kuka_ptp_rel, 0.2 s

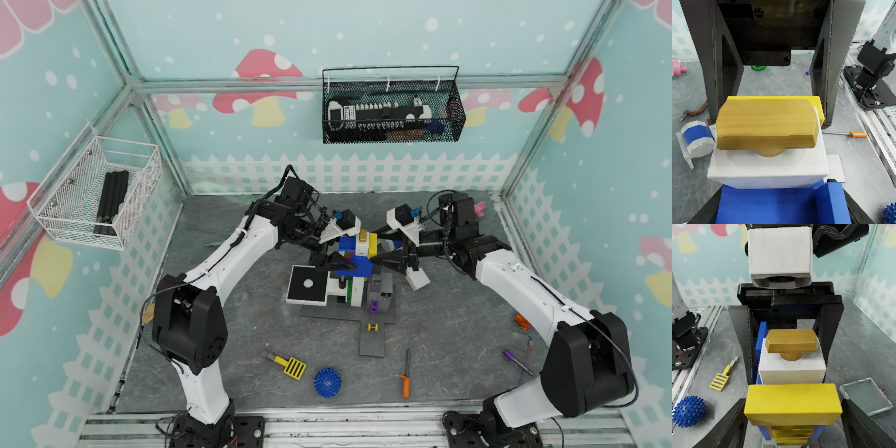R joints 17 87 67 -15 -61 -31, 322 -49 271, 12 95 -28, 99 -13 -1, 67. L joints -25 104 94 -52 56 59, 322 5 243, -11 -87 -49, -99 13 -1, 67. Camera -121 48 892, 63 -1 -77, -1 -100 0

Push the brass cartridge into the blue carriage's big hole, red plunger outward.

R: PTP_REL {A1 0.05, A2 -0.23, A3 -0.21, A4 0.28, A5 0.28, A6 0.34}
R: GRIP(66.4)
L: PTP_REL {A1 -0.11, A2 -0.22, A3 -0.35, A4 0.42, A5 -0.09, A6 -0.31}
L: GRIP(67.6)
